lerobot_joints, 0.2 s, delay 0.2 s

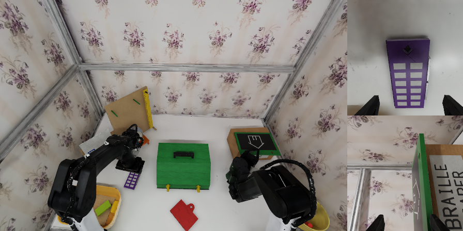R joints 15 110 30 77 62 91, 390 -352 137, 69 -73 -3, -3 1 -100, 49. L joints -10 103 71 -56 1 0, 320 244 59, 2 -2 -100, -19 -98 2, 75. Camera -55 17 851, 69 4 -72, 5 -100 -1
{"right_j1.pos": 14.8, "right_j2.pos": 110.3, "right_j3.pos": 29.9, "right_j4.pos": 77.1, "right_j5.pos": 62.3, "right_j6.pos": 91.2, "right_grip.pos": 54, "left_j1.pos": -9.8, "left_j2.pos": 103.1, "left_j3.pos": 70.8, "left_j4.pos": -56.4, "left_j5.pos": 1.3, "left_j6.pos": 0.3, "left_grip.pos": 82}

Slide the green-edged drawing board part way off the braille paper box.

{"right_j1.pos": 13.4, "right_j2.pos": 113.8, "right_j3.pos": 32.8, "right_j4.pos": 74.6, "right_j5.pos": 60.9, "right_j6.pos": 90.2, "right_grip.pos": 55, "left_j1.pos": -9.8, "left_j2.pos": 103.1, "left_j3.pos": 70.8, "left_j4.pos": -56.4, "left_j5.pos": 1.3, "left_j6.pos": 0.3, "left_grip.pos": 82}
